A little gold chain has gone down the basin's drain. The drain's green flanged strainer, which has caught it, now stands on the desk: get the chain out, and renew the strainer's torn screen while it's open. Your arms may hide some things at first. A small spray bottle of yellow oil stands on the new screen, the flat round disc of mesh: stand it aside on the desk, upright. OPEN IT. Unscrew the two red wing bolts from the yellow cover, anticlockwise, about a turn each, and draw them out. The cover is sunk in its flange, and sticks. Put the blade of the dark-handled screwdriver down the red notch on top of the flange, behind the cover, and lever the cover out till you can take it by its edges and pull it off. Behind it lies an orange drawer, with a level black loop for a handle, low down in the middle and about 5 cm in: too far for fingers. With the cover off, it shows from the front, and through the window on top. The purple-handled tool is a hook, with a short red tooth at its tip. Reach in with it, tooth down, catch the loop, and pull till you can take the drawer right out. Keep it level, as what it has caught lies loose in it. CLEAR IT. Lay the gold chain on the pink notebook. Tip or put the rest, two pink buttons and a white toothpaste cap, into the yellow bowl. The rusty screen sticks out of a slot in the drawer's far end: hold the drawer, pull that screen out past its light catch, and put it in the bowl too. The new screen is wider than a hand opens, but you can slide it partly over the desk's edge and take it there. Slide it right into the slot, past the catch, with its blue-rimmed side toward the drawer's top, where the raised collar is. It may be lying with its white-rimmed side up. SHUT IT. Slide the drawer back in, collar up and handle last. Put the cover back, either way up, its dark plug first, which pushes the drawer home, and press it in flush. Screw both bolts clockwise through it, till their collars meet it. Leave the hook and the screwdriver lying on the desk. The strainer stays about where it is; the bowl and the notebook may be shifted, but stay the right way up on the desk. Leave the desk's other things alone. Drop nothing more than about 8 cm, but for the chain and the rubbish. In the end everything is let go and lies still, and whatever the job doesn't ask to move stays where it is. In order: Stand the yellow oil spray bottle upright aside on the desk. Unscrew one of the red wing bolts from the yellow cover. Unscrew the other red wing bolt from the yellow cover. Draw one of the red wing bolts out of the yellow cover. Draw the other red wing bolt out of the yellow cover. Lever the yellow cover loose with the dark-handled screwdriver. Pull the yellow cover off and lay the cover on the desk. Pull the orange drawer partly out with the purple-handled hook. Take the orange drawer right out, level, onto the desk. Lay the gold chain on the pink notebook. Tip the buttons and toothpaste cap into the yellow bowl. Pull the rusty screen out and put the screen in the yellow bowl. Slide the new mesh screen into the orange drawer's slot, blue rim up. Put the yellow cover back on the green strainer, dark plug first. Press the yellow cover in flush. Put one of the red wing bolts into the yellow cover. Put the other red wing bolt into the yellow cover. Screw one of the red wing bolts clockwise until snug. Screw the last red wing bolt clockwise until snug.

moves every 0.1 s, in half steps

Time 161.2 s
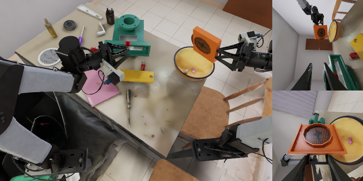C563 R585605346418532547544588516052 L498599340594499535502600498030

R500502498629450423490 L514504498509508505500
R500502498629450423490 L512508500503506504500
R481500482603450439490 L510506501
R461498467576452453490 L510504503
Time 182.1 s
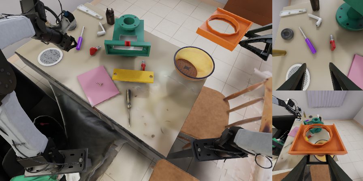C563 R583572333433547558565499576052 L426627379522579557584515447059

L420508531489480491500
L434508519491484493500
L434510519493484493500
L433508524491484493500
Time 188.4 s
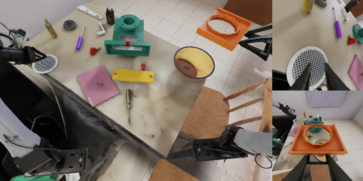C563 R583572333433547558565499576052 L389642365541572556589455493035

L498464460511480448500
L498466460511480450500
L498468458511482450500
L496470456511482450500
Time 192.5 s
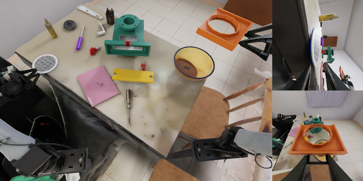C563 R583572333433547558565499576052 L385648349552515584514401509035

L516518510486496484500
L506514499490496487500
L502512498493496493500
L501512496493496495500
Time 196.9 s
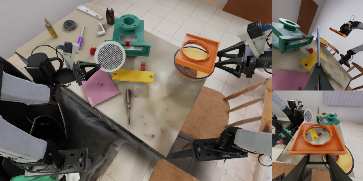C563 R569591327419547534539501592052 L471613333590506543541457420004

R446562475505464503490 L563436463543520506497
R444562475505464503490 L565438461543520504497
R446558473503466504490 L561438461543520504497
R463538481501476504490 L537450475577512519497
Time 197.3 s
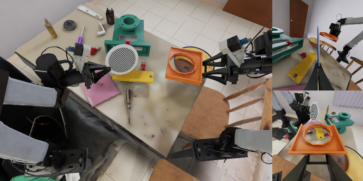C563 R562601324414547520522500597052 L481608327594503533532471410004

R478518487501486504490 L514458488616506532497
R487506492501492504490 L503462495647502542497
R489504491501494504490 L503466495662504548497
R489506491499496504490 L503466495671504551497
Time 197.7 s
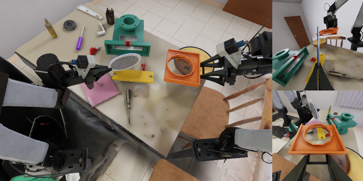C563 R561602323413547518519498598052 L482608327594502533530533411004

R489506491499496504490 L503466494675504552497
R491504493 L503468494675504554497
R495500497 L503470494675504554497
L524468511635504540497
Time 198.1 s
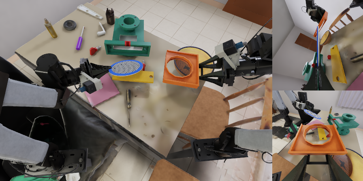C563 R560602323412545517518499598052 L482607327594502533512591461004

L544468528594504525497
L538466529557504514497
L534464540539500507497
L534460542533500503497
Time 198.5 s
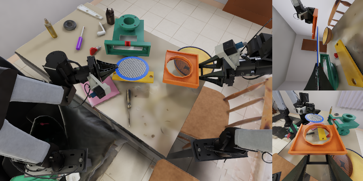C563 R560602322412545517518499598052 L488608330595503531502599485004

L540462543529500502497
L527462533522500501497
L522462529520500499497
L520462527518502499497
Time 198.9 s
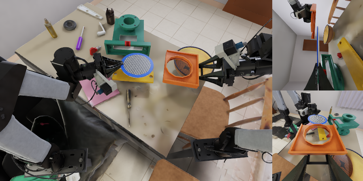C563 R560602322412545517518499598052 L493608334595503532500600491004

L524462525518502498497
L521462523518502498497
L521462521518502498497
L519458522518502498497
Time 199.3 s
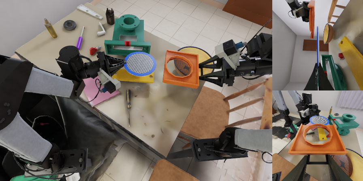C563 R560602322412545517518499598052 L495608336595503533499600492004

L519458522518504498497
L517458520518504498497
L512462516516504498497
L510462511514504498497
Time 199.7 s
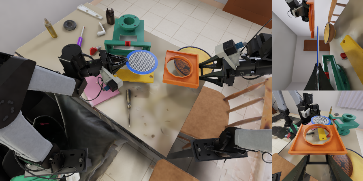C563 R560602322412545517518499598052 L497608338594503533499600495004

L507462509512504496497
L507460509514504496497
L507460509514504496497
L507460509514504496497
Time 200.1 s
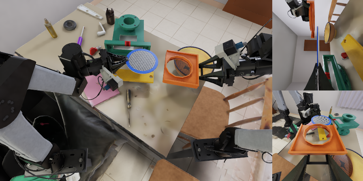C563 R560602322412545517518499598052 L497607339595502533499600496004

L507468505510504497497
L504478499508502497497
L502484498
L502490498
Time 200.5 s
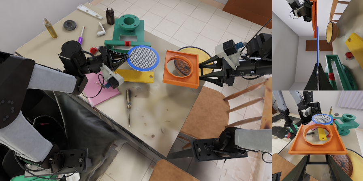C563 R560602322412545517518499598052 L498604339595500532500600500004

L500492498
L500492498
L500492498
L500492498
L500494498
L500494498
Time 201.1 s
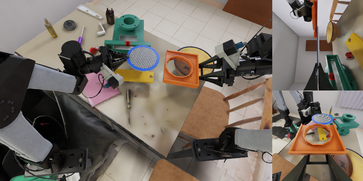C563 R560602322412545517518499598052 L498604339595500532500600500004

L500494498
L500496500
hold
hold
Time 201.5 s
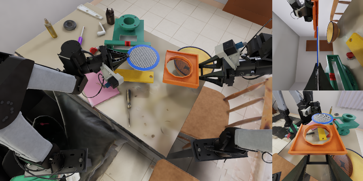C563 R560602322412545517518499598052 L498603339595500532500600500004

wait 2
L509500493500504500497
L518500485500506500497
L526500480498508500497
L527500478498510500497
L518500485500506500497
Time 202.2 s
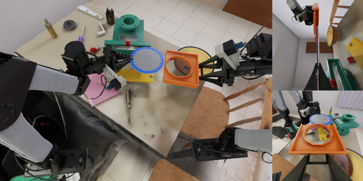C563 R560602322412545517518499598052 L502603336596499528501600500004

L509502493
hold
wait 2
L504496501502500500497
L508488503504502499497
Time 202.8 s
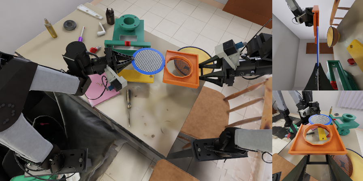C563 R560602322412545517518499598052 L503603336596499526501600501004

L508488503
L505494503
L502496502
L502496502
L508496499
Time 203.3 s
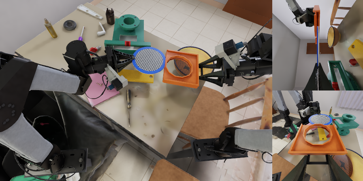C563 R560602323412545517518499598052 L503602336597499526501600501004

L511496494502504500497
L515496490
L517496490502506500497
L511496492
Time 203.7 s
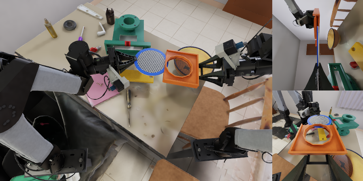C563 R560602323412545517518499598052 L505602334597499524501600501004

L506496497
L502498500
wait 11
L519500493500504500497
L539500487500508500497
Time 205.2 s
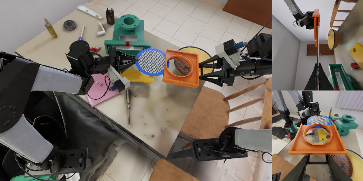C563 R560601323412544517518498598052 L507601333598499522501600502004

R502504500 L554502484500510500497
R502504500 L557504486498510500497
L560506494498508500497
L557504500498506500497
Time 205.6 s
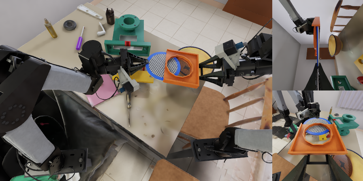C563 R560602322412545516518498598052 L517601331599499514501600502004

L546504500500506500497
L540502498
L534502497
L532500498
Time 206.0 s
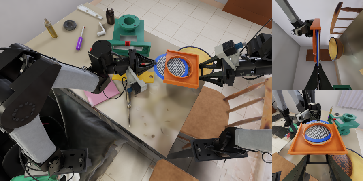C563 R560602322413546516517498598052 L524602330599499511501600502004

L522500499
L520498499
L520498497
L522498497
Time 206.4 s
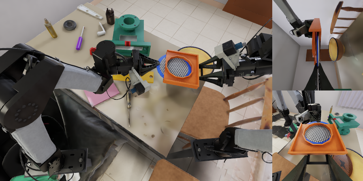C563 R560602322413546516518498598052 L526602330599499512501600502004

L524498497
L524498497
L520498497
L514498498
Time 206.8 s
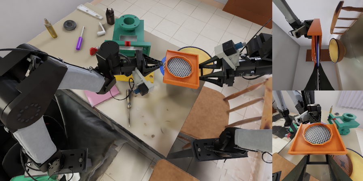C563 R560602322413546516518499598052 L529602329599499512500600502004

L508500499
L506500499
L506500499
L506500499500500500521
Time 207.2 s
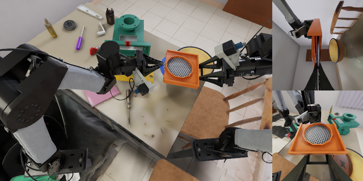C563 R560602322413546516518499598052 L529602329599499512501600503006

L506500499500500500521
L502506500498498500514
R496496501 L496516501494498503500
R498496500 L496516501494498503500
R498496500 L498516500494498503500
R498496500 L498516500494498503500
R498496500 L498516500494498503500
R498496500 L498516498494500503500
R498496500 L498514498
R498496500 L498514498
R498496500 L498514498
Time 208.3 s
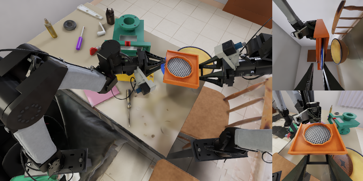C563 R560603322413546516518499598052 L530600329599497511502600504023

R498496500 L498514498
R498496500 L498512498
R498494500 L498512498
R498496500 L498510500
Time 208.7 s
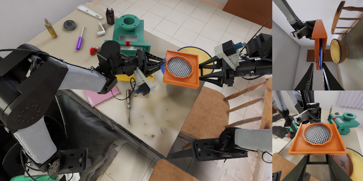C563 R560602322412546516518499598052 L530601329599498511502600503023

R498496500 L498506500
L497502505
L497500505
L497500505
L497500505
L497500505
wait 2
L492498501
L486496500
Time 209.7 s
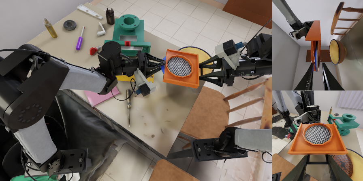C563 R560602323412545516518499598052 L530602328599499511501600502023

L482494501
L484490502
L488484500
L494482497
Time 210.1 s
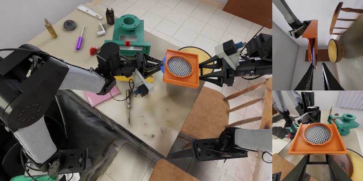C563 R560602322412545516518499598052 L529603329599500512500600500023

L494482497
L494480497506500497476
L494482497504500497476
R500494502 L496484499504500497494
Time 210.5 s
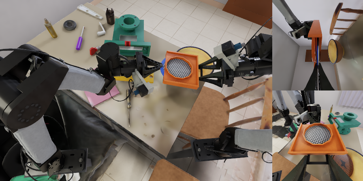C563 R560603322413547516517499598052 L529603328599500511500600500004

R498494502 L496482501
R498494502 L496484501
R500494502 L498486500
L504490499
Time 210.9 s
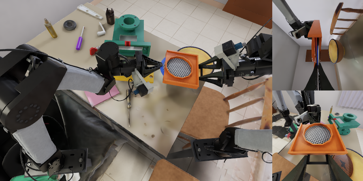C563 R560602322413546516517499598052 L529602328599499511500600501004

L508490499
L512492498
L518492498
L516492498
L514492500
L512490500
L512492500
L514492500
L514492500
L512492500
L512492500
L508492501
L506492501
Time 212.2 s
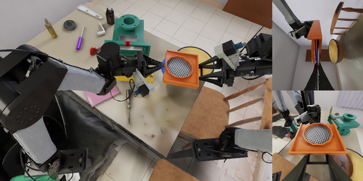C563 R560602322413546516518499598052 L529602328599499512500600501004

L504494501
L504494501
L504496501
L504496499
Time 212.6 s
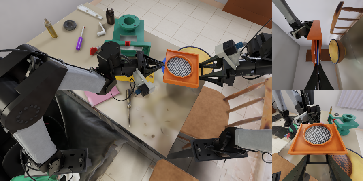C563 R560602323413545517518498598052 L530602329599499512501600502003

L504498499
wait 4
L502498500500500500523
L502498500500500500523
L500506498500500500515
R495500497 L497516494
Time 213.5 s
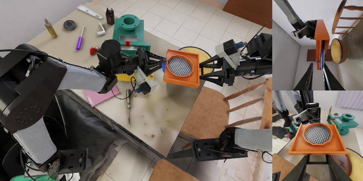C563 R560602323412545517519498598052 L530599329599497512502600503025

R495500497 L497516494
R495500497 L497518494
R497500494 L467514497
R497500494 L437512497501502504500
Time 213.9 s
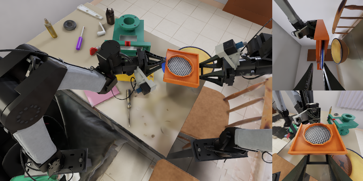C563 R560602323412545517518498598052 L530600329599497512502600503025

R497500496 L411508500
L414494504504502501500
R504504499 L408488507499496496514
R506504499 L406498503491494495514
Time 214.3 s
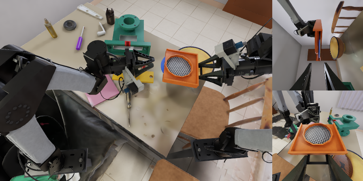C563 R559602323412544516517498599052 L519600329599496513503600503036

R504504499 L416506504486492498507
R475510497498518498490 L424510509475486497500
R447518493498532498490 L428510508469480494500
R449512481480532503490 L439508509473482494500
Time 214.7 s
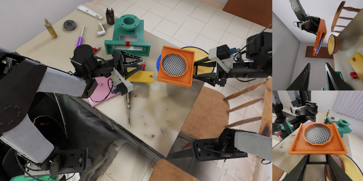C563 R554602323414543527521482596052 L509602329598496518505600493039

R446520477461542509490 L433508515469478492500
R443536494463550507490 L426508520464474491500
R459536494462546503490 L434506519471476492500
R462536501462554503490 L430506518471474492500
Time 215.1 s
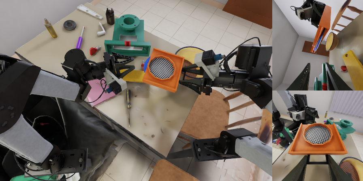C563 R542603318415540534533491594052 L502603331596496528510597480039

R456538514472562500490 L424508517466472491500
R468534515480554499490 L430506516473474492500
R474534528481564497490 L428504516473472492500
R467532537489570495490 L421508515468470490500
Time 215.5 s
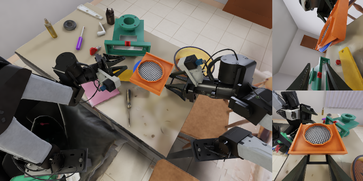C563 R531607314420543542546499589052 L494604332592497538516593468039

R474524534494560497490 L431506514473474492500
R482532543493566495490 L429510514471474492500
R475532550497572494490 L421514513466472491500
R480524545499562496490 L429510510473476492500
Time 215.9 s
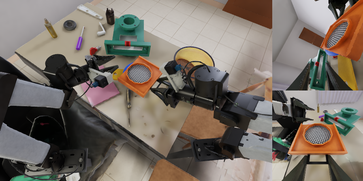C563 R521613313429548552560503580052 L485605334587500549524587457039

R479518549504566497490 L429510510473474492500
R466500557510570503490 L424514509468472490500
R469492551510560503490 L430512508475476491500
R467490555513562504490 L428510508475474491500
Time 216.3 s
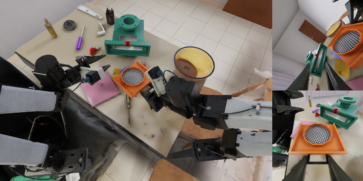C563 R513621314443553563575501566052 L477606335582504557532580449039

R460486558515566508490 L424516507469474492500
R461484552515558508490 L432512503475476493500
R463490550515560508490 L430506504477474491500
R455490553515562508490 L424514503472474490500
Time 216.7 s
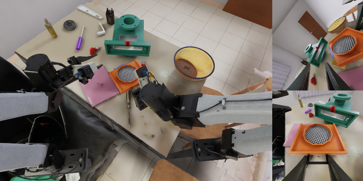C563 R504625318457554573586500550052 L468607336575510565541571442039

R460488546515556508490 L430514502475476491500
R462492548517556508490 L428512502475474491500
R461492552519558507490 L423514501470472490500
R470486547519550507490 L434506503481476493500
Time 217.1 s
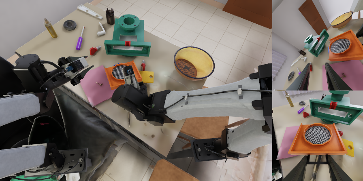C563 R495630322473556578594499533052 L459610337567518571551559437039

R487480554521544509490 L436498505483478494500
R498470561521538509490 L436500507481478493500
R499472565521534505490 L433492509485478494500
R508476557520530501490 L449482511495482497500
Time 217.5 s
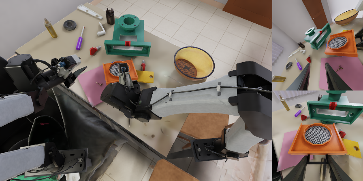C563 R490630325478555581597503524052 L452613337562525575559549435039

R516478558520528499490 L455484508495484497500
R516478556520526497490 L457486508494486497500
R516478556520526497490 L453486509494486497500
R516478554520526497490 L457484508496486499500
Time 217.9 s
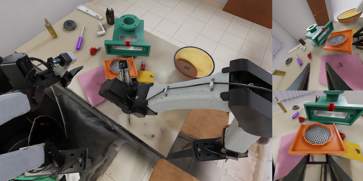C563 R490630329481554582598503520052 L448614337558529576563543435039

R517478550520524497490 L458484506498488498500
R517478550520524495490 L460484506498488498500
R517478550520524495490 L461484508498488498500
R519478548520524497490 L464484505498490500500
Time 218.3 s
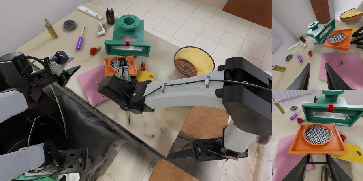C563 R489630332483554582598503518052 L445614337556532576566539436039

R520478542520522497490 L470484504502490500500
R521478537520520495490 L475482506504492501500
R519478536520520495490 L476484503504494501500
R519478536520520495490 L478484503504494501500
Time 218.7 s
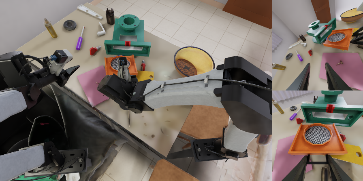C563 R489630333484554583598503517052 L444614338555532577567539436039

R519478536520520495490 L478484503504494501500
R520478529518518496490 L484486502504496501500
R519480522516514496490 L490492501
R514482514512512498490 L496496501
